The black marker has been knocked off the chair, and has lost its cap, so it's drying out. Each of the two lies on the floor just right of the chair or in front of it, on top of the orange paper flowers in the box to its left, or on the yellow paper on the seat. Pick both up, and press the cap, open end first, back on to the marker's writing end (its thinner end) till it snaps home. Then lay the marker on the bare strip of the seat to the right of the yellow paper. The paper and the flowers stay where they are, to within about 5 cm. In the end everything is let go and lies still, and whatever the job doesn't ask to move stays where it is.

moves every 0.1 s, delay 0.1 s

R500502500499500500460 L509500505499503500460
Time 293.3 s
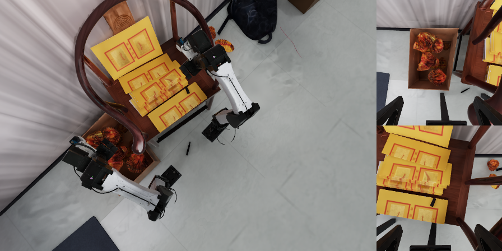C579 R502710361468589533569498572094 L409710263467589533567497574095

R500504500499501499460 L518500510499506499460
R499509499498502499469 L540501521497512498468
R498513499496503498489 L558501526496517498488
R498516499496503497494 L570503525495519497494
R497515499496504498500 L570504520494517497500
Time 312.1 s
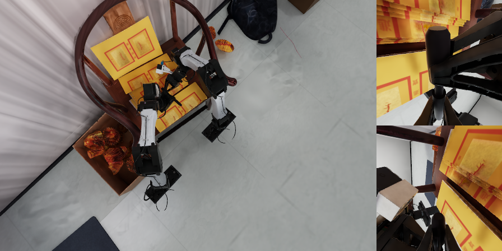C579 R469754344439549438525587543015 L482754336553574541554433551014

R500498499502498502490
R500498500502498502490
R500498500502499502490
R500498500
hold
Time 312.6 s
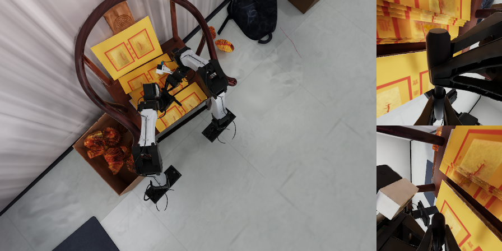C579 R469754344438549438523586545015 L482754336553575541554433551014

hold
hold
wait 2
R501500498
R502500495
R503501494
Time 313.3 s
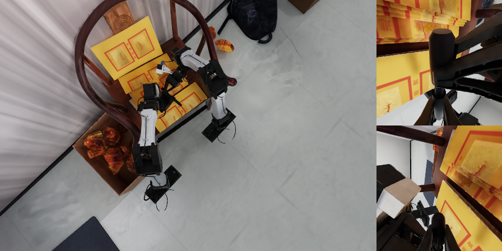C579 R469754344438549438522586546015 L482754336553575541554434551014

R504501495
R503502496
R502502497
R502502498
R502502498
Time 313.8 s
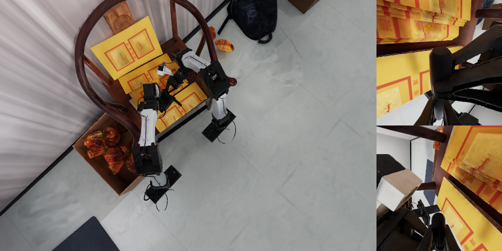C579 R471754342438549438523586545015 L482754336553575541554434551014

R503503497499500499490 L498499502
R504503495499499498490 L496499504501499501490
R505504494498499497490 L494497507503499502490
R506504493497499496490 L492495510504498503490
R507505492496499495490 L489493512506497503490
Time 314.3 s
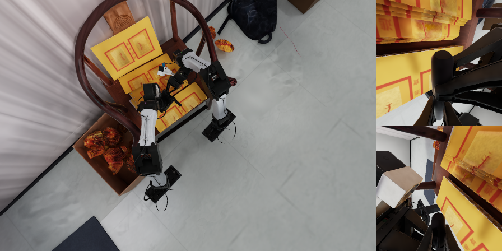C579 R471754341438549438523586545015 L482754336553575540554434552014

R508505490496499494490 L487492515507496504490
R507505490495499494490 L487491515507496503490
R506505490495499495490 L486490515507496503490
R505504490495499495490 L487490514506497502490
R504504491495500496490 L487490513506497502490
R504504491495500496490 L487489513506497502490
R504503492495500496490 L487489514506497502490
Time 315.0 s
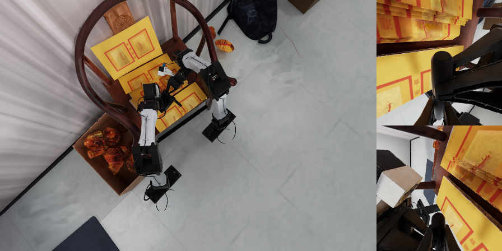C579 R472754341438549438522586546015 L482755336553575540555434552014

R504502492495500496490 L487489515507497502490
R504502492495500496490 L487489515507497502490
R504502492495500496490 L486489515507496502490
R505502492494500496490 L488489515507497502490
R505502492494500495490 L489489514507497502490
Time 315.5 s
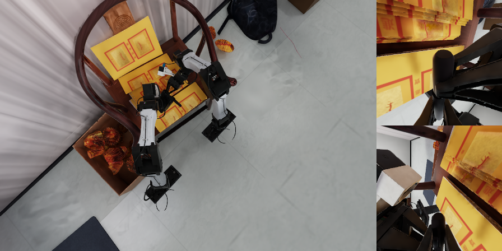C579 R471754341438548438521586546015 L482754336553575540554434552014

R506502491494500495490 L490490514507497502490
R506503491495499495490 L490490514506497502490
R506503491495499495490 L490490514506497502490
R505504490495499495490 L491490514506497502490
R505505490495499494490 L490490514506497502490
R504505489495499494490 L491491514507497502490
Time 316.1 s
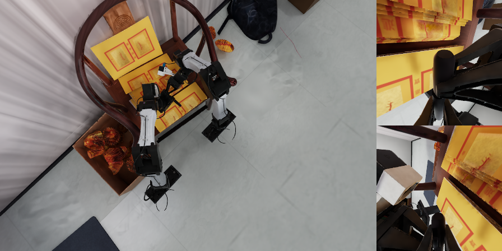C579 R471754341437548439521587545015 L482754336553575540554434552014

R504505488495499494490 L491491514507497502490
R504506488495499494490 L491491514507497502490
R504506489495499494490 L491491514507497502490
R504506488495498494490 L491491514507497502490
R504505488496498494490 L491491514507497502490
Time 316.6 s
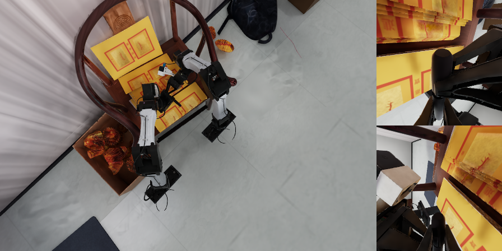C579 R471755341437547439522587544015 L482754336553575540554434552014

R504505488496498495490 L491491514506497502490
R504505488496498495490 L491491514507498502490
R504505488496498494490 L491491514507498502490
R504504489496498494490 L491491514507497503490
R505504491496499494490 L491491513506497503490
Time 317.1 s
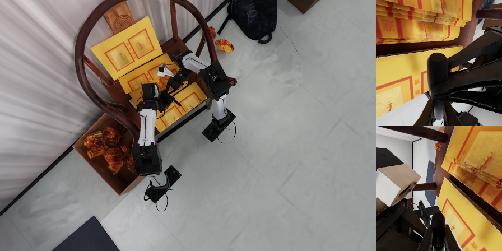C579 R471755340437547438522587544015 L481754336553574541553433552014

R505504492497499495490 L494492511505498502490
R505504492497499495490 L494491511505498502490
R505504492497498495490 L494491511505498502490
R505504492497498495490 L494491511505498502490
R505504492497498495490 L494492511506498502490
R503503494498499496490 L496494508504499502490
R502502497498499497490 L498496505503499501490
R500501499499500499490 L499498502501500500490
R499499501500500500490 L501500500500500500490
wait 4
L501500500500500500537
L501500500500500500537
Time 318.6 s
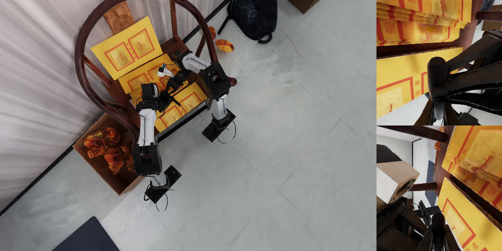C579 R471755340437547438522587543015 L480754337552575542554434552022

L501500499499500500528
R498500497 L506498501
R498500497 L506498501
R498500497 L506498501
R498500497 L505498501
R498500497 L504498501
R498500497 L503498502
R498500498 L504498502
R498500497 L504498501
R498500498 L503498501
R498500498 L502498502
R498500497 L503498502
R498500497 L503498501
R498500498 L505493494
R498500498 L507489486
R504502503503500496490 L504476472501499501500
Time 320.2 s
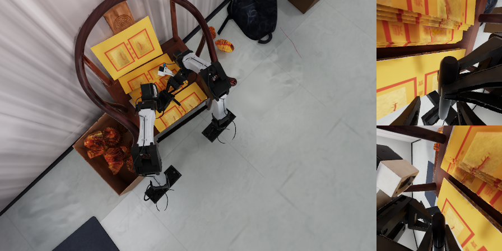C579 R471755341437547439523587544015 L479755336551576541554435553050

R510504510507501491490 L501463459501498503500
R522508526516504483490 L497464460498497505500
R530510539524506478490 L496477462493495506500
R536510549530507474490 L494497466488494506500
R540512554532507472490 L494504470486494507500
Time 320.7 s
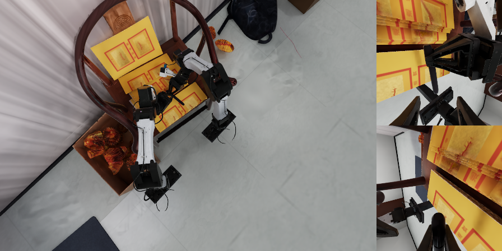C579 R478757344449568447540573555015 L477740330543574551556433550050

R543514555531508470490 L494500472487494507500
R545515556531508469490 L494495475489494507500
R547514558532509468490 L494493475490494508500
R547512561533509469490 L493495475490494508500
R549512565535509469490 L493496475490493509500
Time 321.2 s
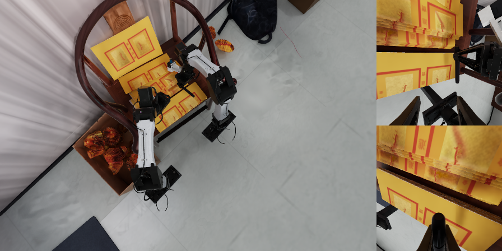C579 R494763357481595474564532570015 L474738329532580551558441556050

R549512569536509470490 L492496475490493509500
R551520570534509473490 L490494475490492510500
R553529568532510476490 L489493475490491510500
R540533554524508484490 L490495475490492509500
R524533543518506491490 L493498475490494507500
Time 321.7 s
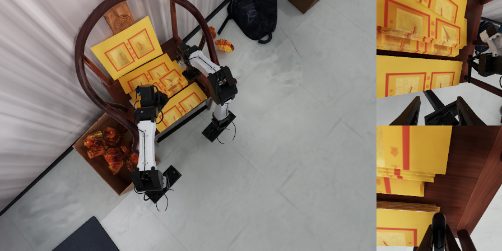C579 R512772373513599503571489569015 L470733330518583553559448562050

R509522534513504497490 L496502475490496505500
R503513529511503500490 L499505475490498503500
R502506525510503501490 L501506475491499501500
R502504522508502501490 L502506476491500500500
R503504519507502500490 L503505477492500500500
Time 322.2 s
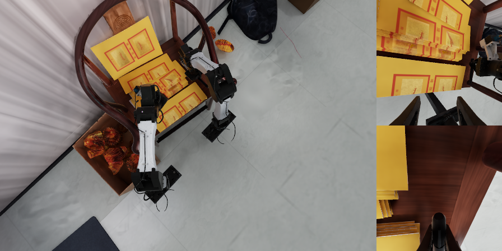C579 R513776376516598508571482568015 L468733329513585552558452565050

R503504518507502500490 L503505479492500500500
R502504516506502500490 L502506482493500500500
R501504512504502500490 L501508486494500500500
R500502507 L500508491495500500500
R499501504 L500506495497500500500
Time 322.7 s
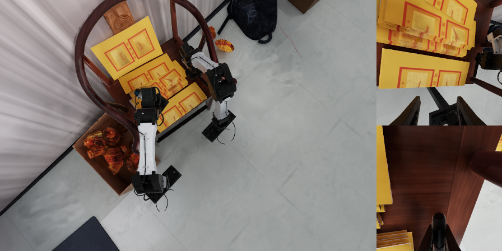C579 R514778381517598513573479566015 L469733324512587547559455568050

R499499502 L500504498
L500503500
hold
hold
L500500502
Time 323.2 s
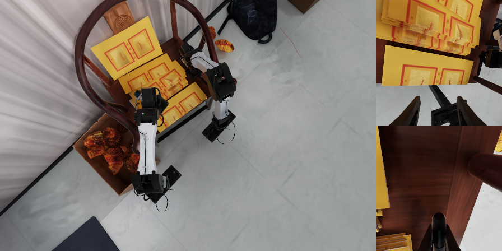C579 R514778381517598513573478565015 L469734323512588545559457569050

L500500502
L500499502
hold
L500499502
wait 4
R500503499
R500506499
R500507499
R500508500
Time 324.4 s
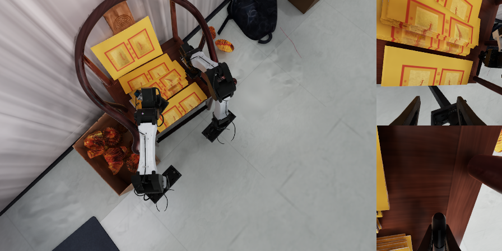C579 R514778381517598513573479565015 L469734323512588546559456568050

R501510500
R501510499
R501511498500499501490
R501512497
R502511497
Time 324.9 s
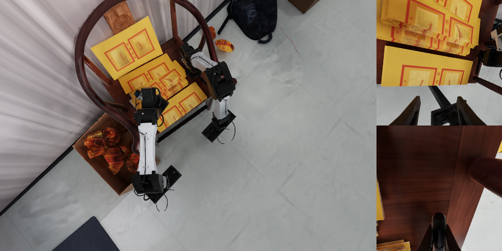C579 R514780382517598514573478565015 L469734323512588546559456568050

R501512497
R501513497
R500512497
R501512496
R500512497
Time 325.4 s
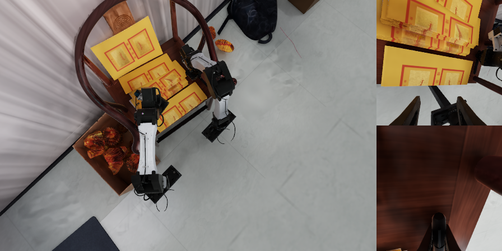C579 R514783382517598514573478564015 L469734323512588546559456568050

R501512497
R500500500500500500490
hold
R500499500
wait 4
R500500500500500500516
R500500500500500500516
R499500500500500500514
R499501498
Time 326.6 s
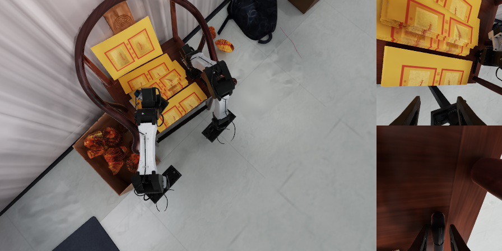C579 R514782383517597514573477564030 L469734323512588546559456568050

R498501498
R498501498
R499501498
hold
R499495498
R498489498
R496472495
R495457493
R493439485
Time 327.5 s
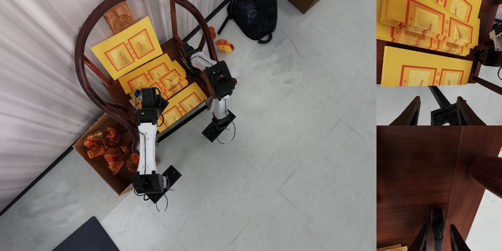C579 R514779382518598513574478564030 L469734323512588546559456568050

R492427476
R495426466
R499431458
R504445457497501498500
R507455459497501498500
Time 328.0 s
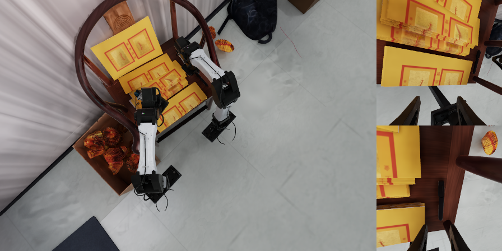C579 R509752374515598517573478564030 L469734323512588546559456568050

R508472471497501498500
R507483482498501498500
R505491490
R503493494
R501493496
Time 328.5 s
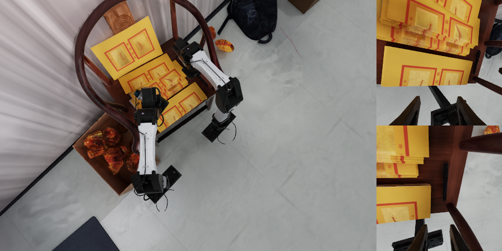C579 R511747368517598513574479564030 L469734323512588546559456568050

R501493497
R500493498
R501494500
R500496501
hold
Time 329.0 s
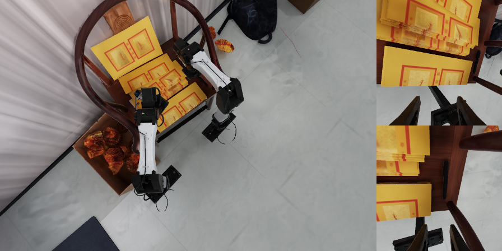C579 R511745367516598514574479564030 L469734323512588546559456568050

hold
hold
hold
hold
hold
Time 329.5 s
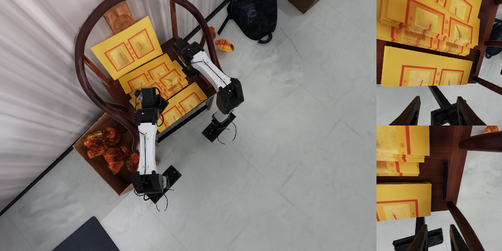C579 R511745367516598514574479564030 L469734323512588546559456568050

hold
hold
hold
hold
hold
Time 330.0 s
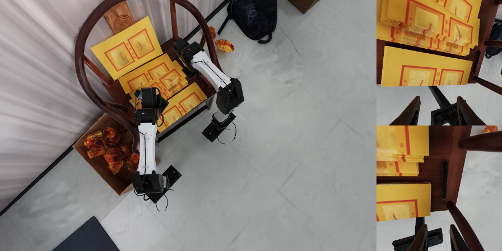C579 R511745367517598514574478564030 L469734323512588546559456568050

hold
hold
hold
hold
hold
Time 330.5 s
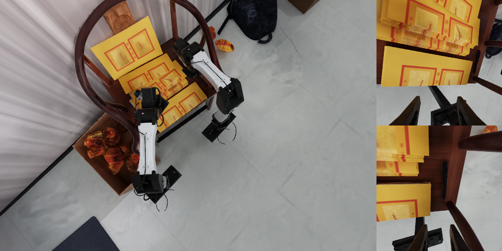C579 R511745367517598514574478564030 L469734323512588546559456568050

done
